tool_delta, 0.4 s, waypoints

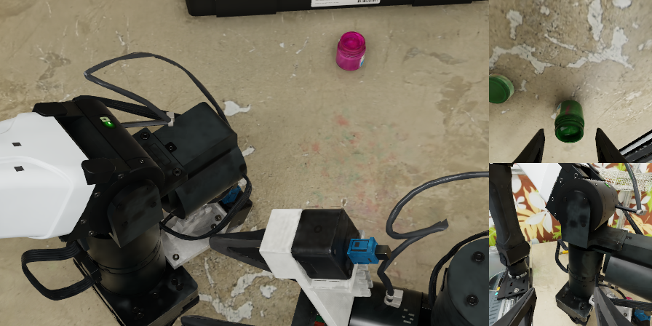R -21 494 217, -96 4 28, 29 1 96, 60. L -94 666 273, 0 100 1, 62 1 -78, 51. Camera 716, 0 84 54, 100 0 0

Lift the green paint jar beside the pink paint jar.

R500500500499500500499 L500500508500497500501
